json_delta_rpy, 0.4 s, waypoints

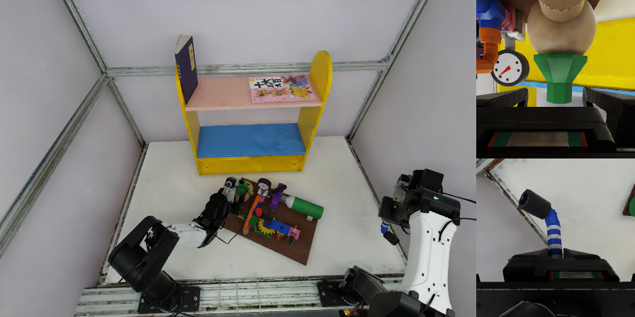R 181 -425 217, 32 -25 -91, 49 87 -7, 21. L 348 60 125, 83 -48 -29, 50 87 -2, 57. Camera -118 62 877, 65 -1 -76, -3 -100 -2

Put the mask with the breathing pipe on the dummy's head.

{"right": {"position": {"x": 8.8, "y": 0.8, "z": 3.2}, "rotation": {"roll": 1.0, "pitch": -1.6, "yaw": 0.4}, "grip": 0.08}, "left": {"position": {"x": 6.8, "y": 0.9, "z": 6.9}, "rotation": {"roll": -0.6, "pitch": -1.6, "yaw": 1.3}, "grip": 0.62}}
